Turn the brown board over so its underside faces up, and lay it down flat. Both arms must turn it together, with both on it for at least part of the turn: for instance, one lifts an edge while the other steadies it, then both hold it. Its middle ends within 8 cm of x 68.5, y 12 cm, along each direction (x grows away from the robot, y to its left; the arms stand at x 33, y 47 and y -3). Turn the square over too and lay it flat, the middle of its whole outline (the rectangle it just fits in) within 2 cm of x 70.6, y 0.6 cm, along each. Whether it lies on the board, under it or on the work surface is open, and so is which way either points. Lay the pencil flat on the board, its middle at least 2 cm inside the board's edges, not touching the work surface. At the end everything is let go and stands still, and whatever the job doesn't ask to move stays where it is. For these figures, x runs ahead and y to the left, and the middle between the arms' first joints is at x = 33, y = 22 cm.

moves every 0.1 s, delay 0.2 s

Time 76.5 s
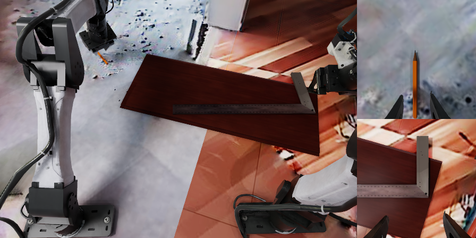C557 R598625352499591541600501500070 L430649413477593529579501561033

L500515498498501500494
L500518497497501500494
L500518495497501500500
L500516496497501500500
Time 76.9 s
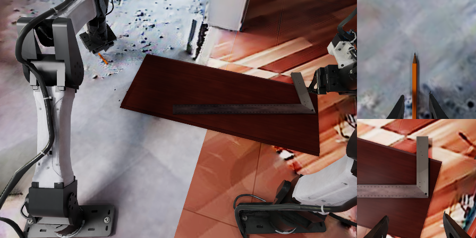C557 R598625352499591541600501500070 L430650414477593530579500561028

L500515495496501500500
L500511497
L501511497
L501511497
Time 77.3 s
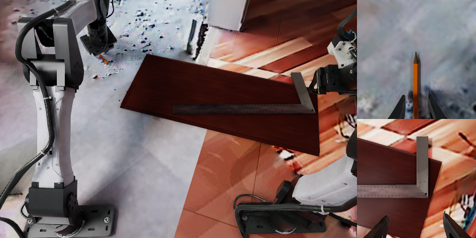C557 R598625352499591541600501500070 L430652414477593530579500561028

L501511497
L501511497
L501511497
L501511497
L501511497
L501510498
L501507499
L501504499
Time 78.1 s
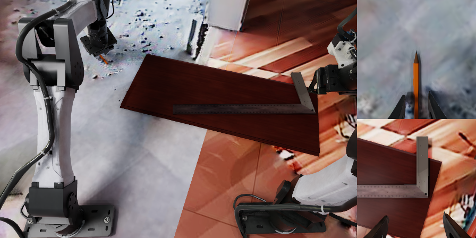C557 R598625352499591541600501500070 L430653413477593529580501561028

L501504500
L501504499
L501504499
L501504500
L501504499
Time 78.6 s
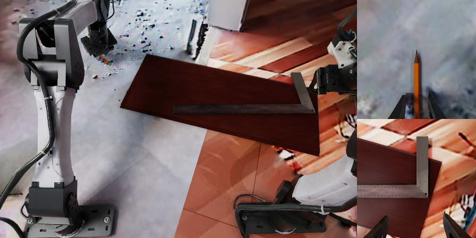C557 R598625352499591541600501500070 L430653413477593528580501561028

L501504499
L500504499
L500504499
L500503499
L500503499500499500471
L500503499500500500471
L502504499500500499492
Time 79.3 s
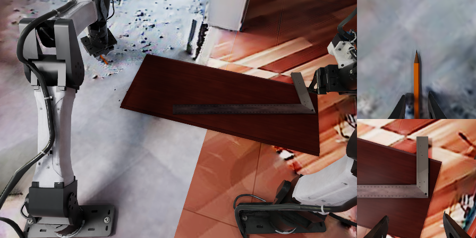C557 R598625352499591541600501500070 L429653413476593528579502561008

L502504498499500499493
L502504497499500499493
L502504497499500499493
L502504497
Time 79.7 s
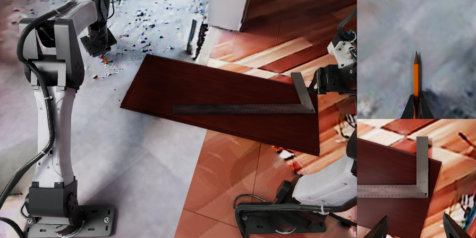C557 R598625352499591541600501500070 L430653413476593529579502561007

L501504497
L501504497
L502504497
L502504497
L502504497
L501504497
L501504497
L502504497
L501504497
L502504497
L502504497
L502504497
L501497497
L501490497
L509482492
L517473489
L527472483
L537472478
L542471478503500499493
L544470479505500499493
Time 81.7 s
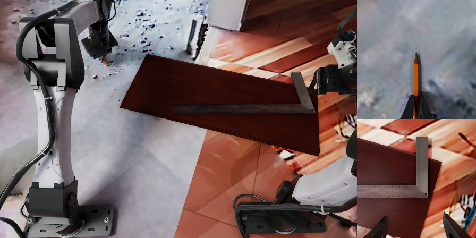C557 R598625352499591541600501500070 L434653408476594524579505561007

L543470480506499499493
L542469480507499498493
L543468481507499498493
L543467481507498498493
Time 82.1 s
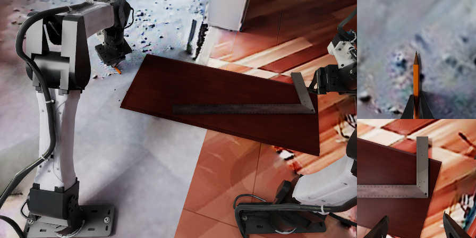C557 R598625352499591541600501500070 L446653399475594522580507560007

L542467482508498498493
L542466480508498498493
L544466479508498497493
L551465479508500495493
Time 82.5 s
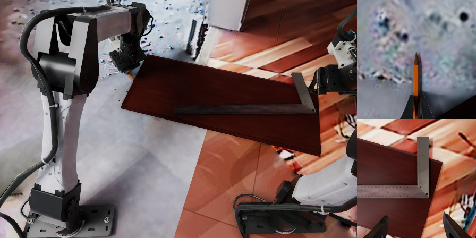C557 R598625352499591541600501500070 L456653392472594521579509561007

L556465477507500494493
L556465477507500493493
L552465480508500492493
L542465487509499492493
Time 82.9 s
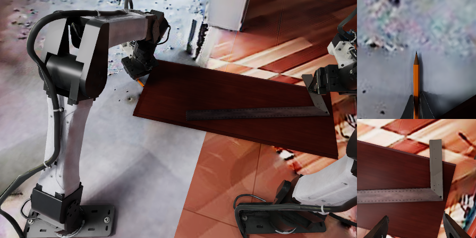C557 R598625352499591541600501500070 L467653385470593521579512560007

L536469490508499492493
L532472492508499492493
L532475492507500492493
L533476492506501491493
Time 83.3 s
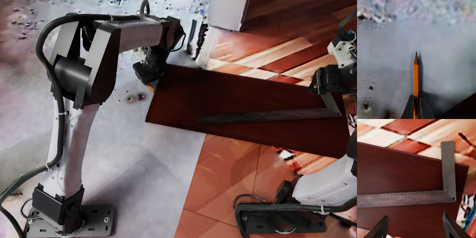C557 R598625352499591541600501500070 L473653381469592522578512562007

L532480493506502491493
L531483493505502490493
L531487493504502490493
L531490494503502489493
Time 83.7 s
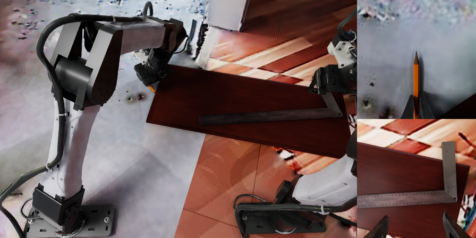C557 R598625352499591541600501500070 L474653381467591524577511563007

L531491494503503489493
L531492493502503489493
L531494493502503490493
L531494494502503490493
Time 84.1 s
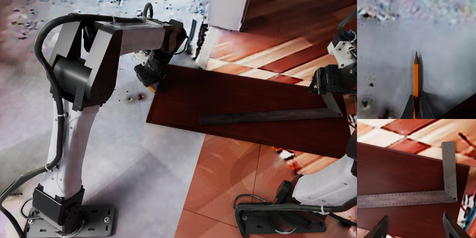C557 R598625352499591541600501500070 L474653381467591526577510563007

L531494493501503490493
L531494493501502489493
L531494493501502489493
L531494493501502489493
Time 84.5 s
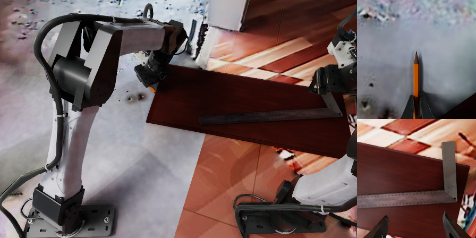C557 R599625352499591541600501500070 L474653381466590527577510563007

L531494493501502489493
L531494493501502489493
L531494493501502489493
L531494493501502489493
L531494493501502489493
L531494493501503489493
L531494493501503489493
L531494493500502489493
L500500500500500500493
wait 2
L502500499
L502500499500500500521
L502500499500500500521
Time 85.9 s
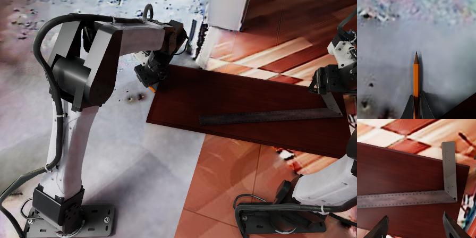C557 R599625352499591541600501500070 L474653381466590527577510563007

L502500500500500499515
L504501499
L505501499
L504501499
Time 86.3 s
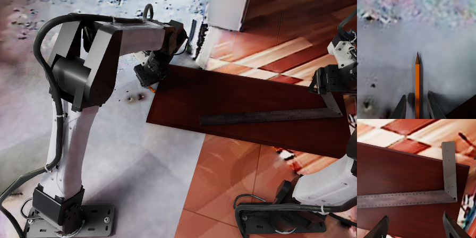C557 R599625352499591541600501500070 L473653381465590527577511563026

L504501499
L504501499
L509496498500501497500
L513492497500501495500
L522481495500502492506
L530471492500503489506
L526454486501503489517
L518437484503503490515
L503418483506502491525
L503424493510501492519
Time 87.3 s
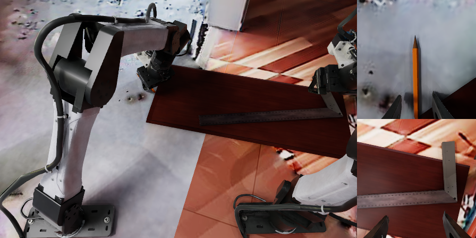C557 R599625352499591541600501500070 L477651375470594519578512561045

L495419493512501494509
L490430491510501498510
L487434490510501499509
L492444498511500498505
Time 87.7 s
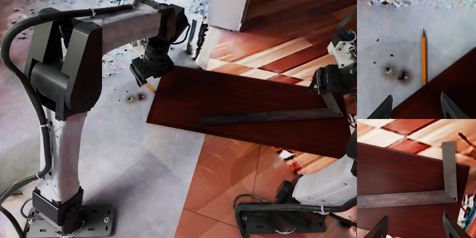C557 R599625352499591541600501500070 L476636369475595518579509561068

L494455502511500499500
L495463504510500499500
L496465504509500499500
L496465504509500499500
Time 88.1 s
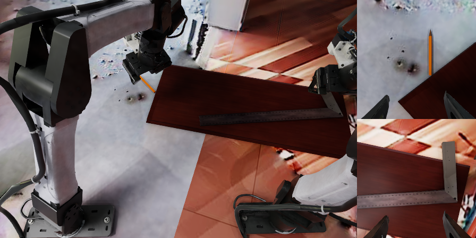C557 R599625352499591541600501500070 L476631367476595520579507561072

L496465505510500499500
L497466506510500499500
L497472506509500500500
L498482505506500500500
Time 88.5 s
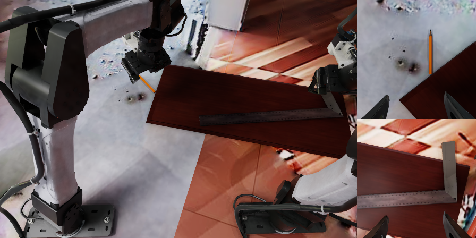C557 R599625352499591541600501500070 L475627367477595523579504561072

L499493503
hold
hold
hold
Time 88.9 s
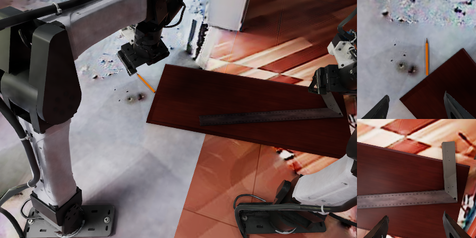C557 R599625352499591541600501500070 L474622368476593528579502562072

hold
R505503499499502502505 L502509506498501499492
R511506499497505505505 L502517512496500497492
R517509500495508508507 L503530519493500495477
R521512502494509511505 L503546523489499494480
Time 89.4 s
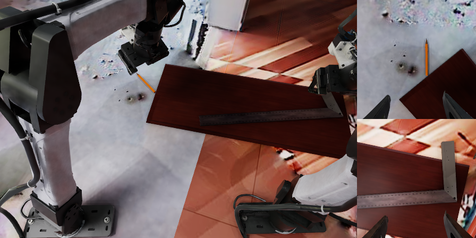C557 R600625351500591541600501498075 L475621369478593529579500561065

R521512502495510512500 L501555522486499495490
R523513503495511513500 L502557519487499494487
R524513504495513515500 L503555517489500494487
R520511505497511513500 L503545511491500495494
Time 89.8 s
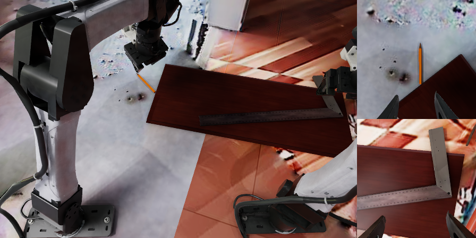C557 R608629350495594533599510486079 L475633377482596522578501562040

R522513504496512514509 L501539504492500496500
R525514504495513516509 L501535501494500497500
R527520505495514516507 L499529499495500498500
R525523505495514515500 L496529494493500500500
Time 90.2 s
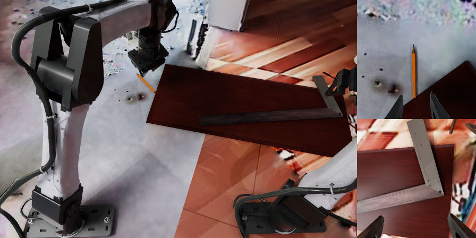C557 R618633350488595527594520472088 L477640381486597520578498562034

R513516504497510512500 L494529491491499501500
R505517506499506508500 L494529491491499501500
R500518506501504506500 L494528491491499501500
R497520505500503506500 L494526491492499500500
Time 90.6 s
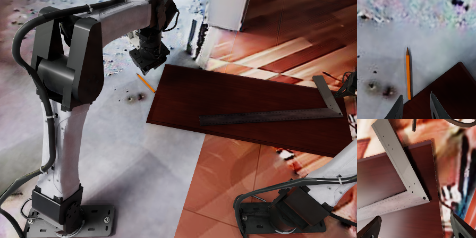C557 R625640350481595523588527460090 L477641382487597521579497562034

R496521504500502506500 L494522492493499500500
R493522501499502506500 L496514494496500500500
R492521500499501506500 L500506498
R492520500499501506500
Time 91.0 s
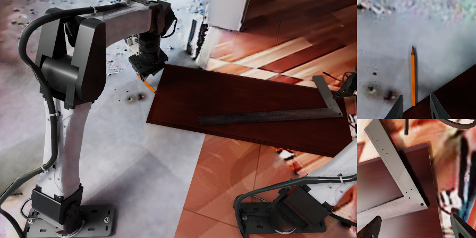C557 R626643351481595524587527459090 L475647380486598514578502563034

R492520500500501506500
R492519500500501506500
R491518500499501506500
R492517500499501505500
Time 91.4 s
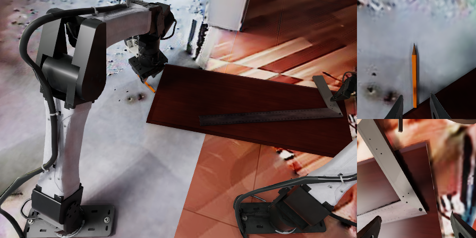C557 R626646351481595525587528459090 L476647380487598514578501562034

R492515500499501505500
R492513500499501506500
R493512500499500505500
R493512501499500505500
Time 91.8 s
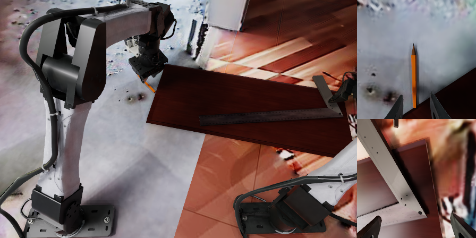C557 R625647351481595525587528459090 L476647380487598515578501562034

R493511501499500505500
R493511501500500505500
R494508501500500504500
R495504501
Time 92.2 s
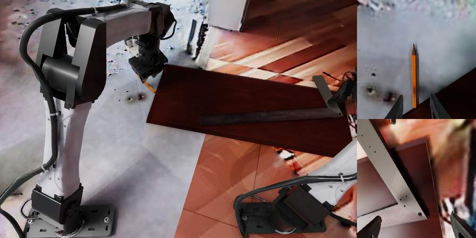C557 R625649351479595524586529458090 L476647380487598514578501562034

R497502501
R498501500
hold
hold
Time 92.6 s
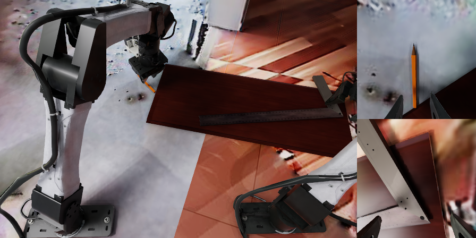C557 R624650351477594524585531458090 L476647380487598514578501562034

hold
L498504501500500500495
L497509502500499500495
L497508501
L496509501
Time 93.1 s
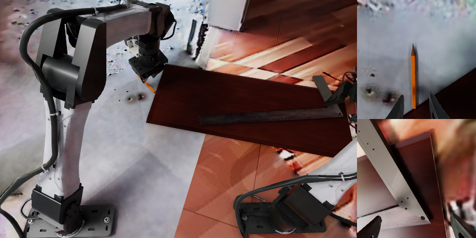C557 R624650351477594524585532458090 L476648380487598515578501562030

L496509502
L495510502
L494511502
L494508501
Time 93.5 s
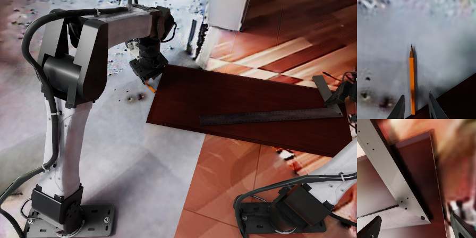C557 R624650351477594524585532458090 L476651381487598515578501562030

L495507501499499501495
L496507501499500501495
L497506501
L497504501
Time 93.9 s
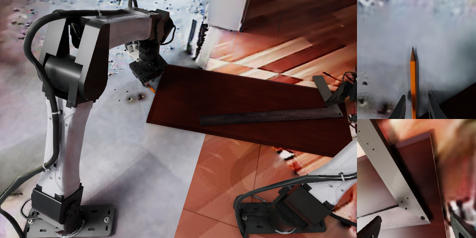C557 R624650351477594524585532458090 L475653381487598515578501562025

L497502501
L497501501
L497501501
L497501501
L497501501
L497501501
L497501501
L497501501
L497501501
L497501501
L497501501
L498501501500499500474
L497501501500499500474
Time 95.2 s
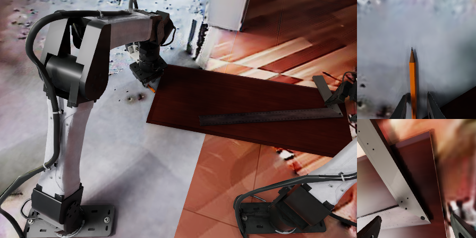C557 R624650351477594524585532458090 L475653381487598514579502562025

L499501500500499500493
L501501499500500500493
L501501499500500500493
hold
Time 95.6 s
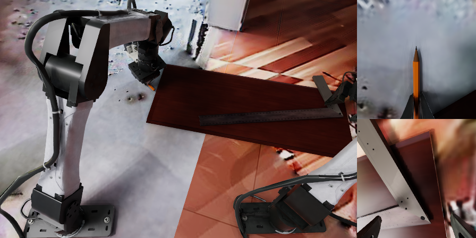C557 R624650351477594524585532458090 L474653381486598514578502563007

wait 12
L500498500
L499495500
L499486502
L498478503
L499465506
L502453512504500498493
R499500501 L505449513505500497493
R497500501 L507449511506501497493
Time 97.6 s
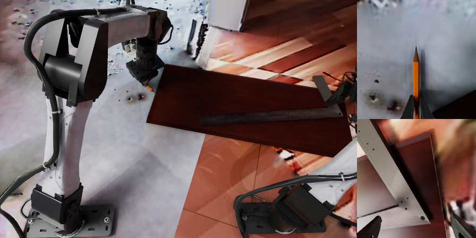C557 R624650351477594524585532458090 L472649379484598510577506563007

R494500501 L512459508506501497493
R491500502 L516469505505501497493
R485500503 L520477502505500498493
R480500505 L524483499504500498493
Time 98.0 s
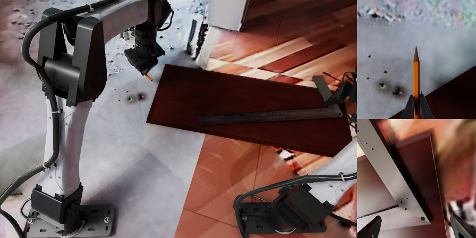C557 R624650351478594525585531458090 L473640381485598511577505563007

R474499506 L527488496504501498493
R471499506 L527490496503500498493
R467498507500500504500 L522490498503500498493
R462498510501500506500 L519490500503499498493
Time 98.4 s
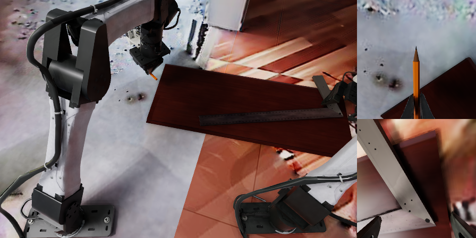C557 R622651352483596524586526457091 L479639379485598512578505562007

R458497511502500508500 L514488501503499498493
R457496511502500509500 L512486502504500498493
R457496511503500509500 L510485503504500498493
R459496511503499509500 L509486502503500498493
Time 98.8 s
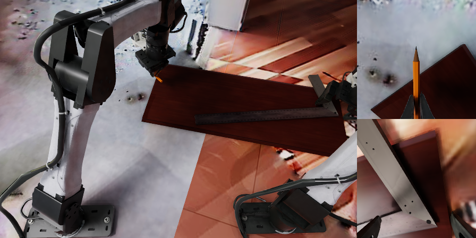C557 R617651353486596523587523456091 L481640379485598511577505563007

R464496510503499509500 L509486502503500498493
R466496509503499509500 L509485502503501498493
R467496509503499509500 L508488502503501498493
R466496509503499510500 L505491501
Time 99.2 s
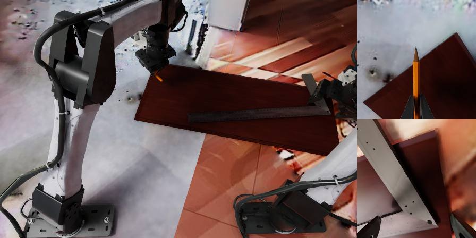C557 R612651354486597522587523456091 L482639379485598512577504563007

R465496509503499510500 L502494500
R466496509504499510500 L501494501
R467496508504499510500 L501495501
R467496508504498510500 L501495501
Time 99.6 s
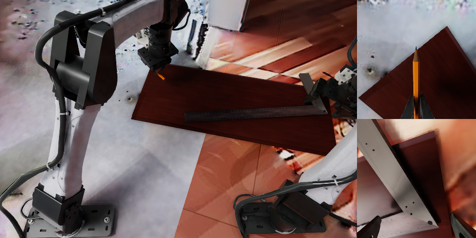C557 R610651355487597522587522455091 L483638379486598513578503563007

R468496508503498510500 L501496500
R469496508503498510500 L500497500
R471496507504498510500 L500497500
R473495507504498510500 L500497500
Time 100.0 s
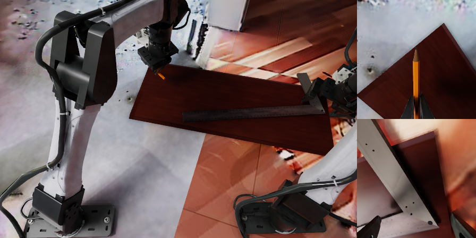C557 R608651356487597522587522455091 L483638379486598513578502563007

R473496506504498510500 L500497500
R473495507504498510500 L500497500
R475496506504498510500 L500497500
R478496506504498509500 L500497500
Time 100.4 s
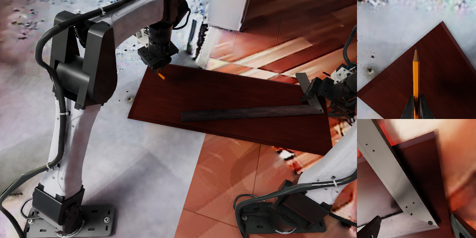C557 R607651356486597522587523455091 L483638379486598513578502563007

R479496505503498509500 L500497500
R479496505503498509500 L500497500
R482496505503499508500 L500498500
R484496504503499508500
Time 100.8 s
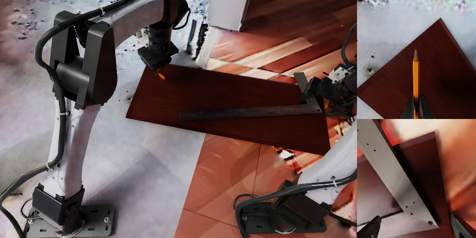C557 R605651356485596523587524456091 L483638379486598514578502563007

R487497504503499507500
R489497503502499505500
R490498503502499505500
R490498503502499505500
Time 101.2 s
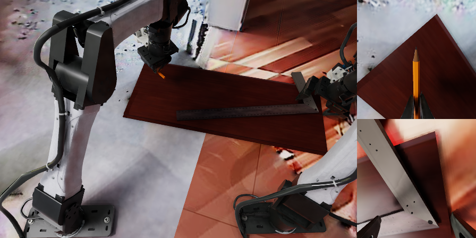C557 R604651357482596523586526456091 L483637379486598514578502563007

R490498503502499505500
R490498503502499505500
R490498503502499505500
R491498503502499505500
R492498502502499504500
R493498502501499503500
R495499502
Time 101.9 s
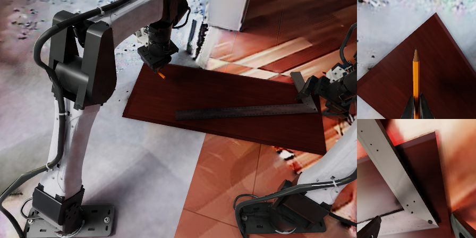C557 R603651357480595524585529457091 L483637379486598514578502563007

R497499501
hold
hold
hold
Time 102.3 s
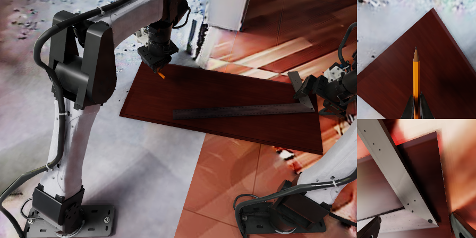C557 R601650357478594525585531458091 L483637379486598514578502563007

R504499500 L500508499
R507498499 L500514499
R511494498 L499526498
R516490497 L499535498
R521481499 L498534496
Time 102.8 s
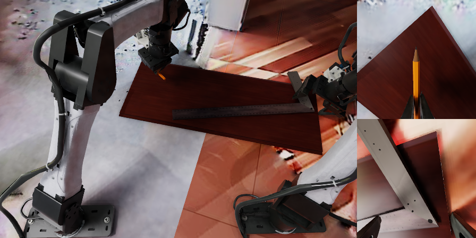C557 R600650357476594524585532458091 L484641380487598515578500563007

R527472501502501495500 L498529496
R527462499503501493500 L498522496
R531456496504501490500 L499518497
R532463496504501488500 L498515496498500502493
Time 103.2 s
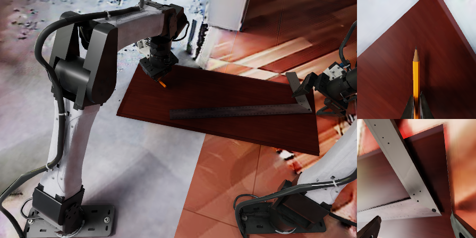C557 R597645355468592521582538457091 L484648380488598516578499563007

R532462495505501486500 L498513497498500502493
R529464491504500487500 L498512496497500502493
R529465488503501487500 L499510497
R530468490504501486500 L499510497
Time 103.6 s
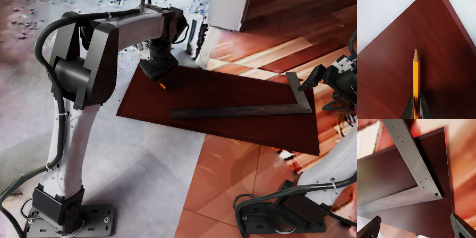C557 R597636353466592521581540457091 L483649380488598516578500563007

R529471492504501486500 L499510498
R528477493503501486500 L499510498
R529479494502501486500 L499510498
R528480493502501487500 L499509498
